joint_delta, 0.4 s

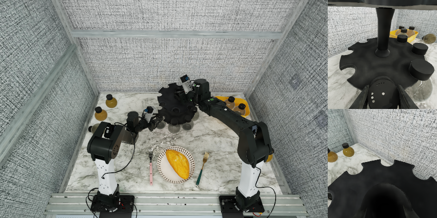R joints 25 113 94 -4 -15 -5, 518 -17 252, 69 61 -39, 66 -75 -1, 38. L joints -12 113 47 54 40 5, 437 93 121, 58 -80 -17, -80 -59 5, 41. Camera -126 66 888, 63 0 -77, 0 -100 0

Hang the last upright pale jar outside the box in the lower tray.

R500500500500500500494 L481526534493479492494
